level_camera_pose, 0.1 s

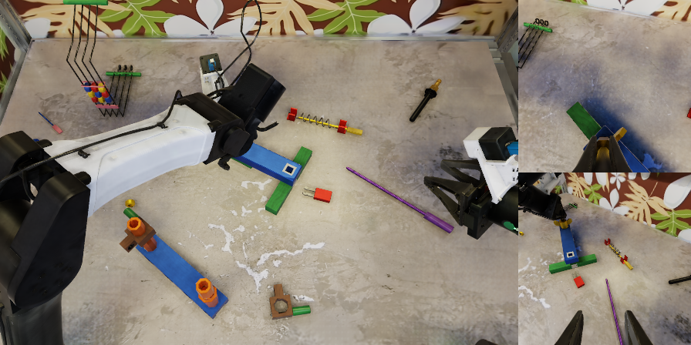R 262 536 283, -59 42 69, 76 1 65, 37. L -81 616 443, -21 72 67, 96 2 27, 12. Camera 720, -1 88 48, 100 1 0
R565634321441542569576501565037 L480654361479572567596502527012

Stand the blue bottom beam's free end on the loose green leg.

R565634321441542569576501565038 L480656361483573567597500526000
